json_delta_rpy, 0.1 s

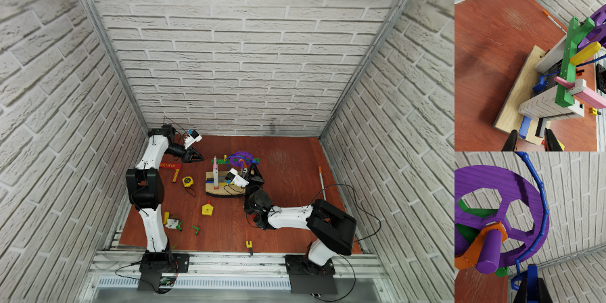R 334 -63 253, 99 -10 11, -13 -25 96, 9. L 413 177 205, 5 -84 -53, -82 -34 46, 25. Camera -107 56 915, 62 -1 -79, 1 -100 2

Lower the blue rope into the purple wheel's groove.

{"right": {"position": {"x": -0.2, "y": 0.1, "z": 0.6}, "grip": 0.00}}
